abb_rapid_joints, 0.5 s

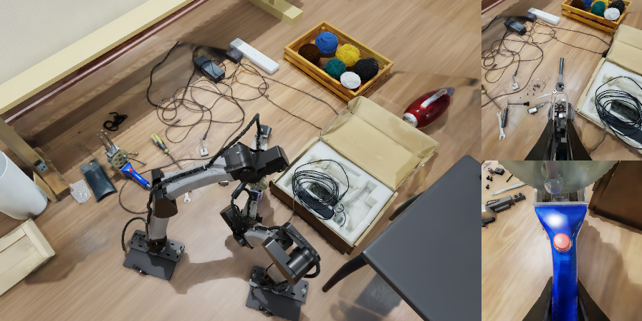R joints 58 79 21 -2 35 48, 218 -67 25, 71 3 -71, 2 -100 -3, 24. L joints -59 108 121 -77 -43 -53, 311 -66 310, 74 8 -66, 8 -100 -2, 17. Camera -264 -190 1260, 48 16 -86, 29 -96 -1
T_ROB_R: MoveAbsJ [57.7,79.4,20.8,-1.8,35.4,47.6], vmax, fine, tool0;
T_ROB_R: g_MoveTo 24.3;
T_ROB_L: MoveAbsJ [-59.0,108.1,120.6,-77.0,-42.6,-53.2], vmax, fine, tool0;
T_ROB_L: g_MoveTo 17.1;

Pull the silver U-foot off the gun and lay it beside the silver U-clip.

T_ROB_R: MoveAbsJ [57.7,79.4,20.8,-1.9,35.5,47.2], vmax, fine, tool0;
T_ROB_R: g_MoveTo 0.0;
T_ROB_L: MoveAbsJ [-58.9,113.9,137.6,-87.7,-42.5,-53.2], vmax, fine, tool0;
T_ROB_L: g_MoveTo 0.0;
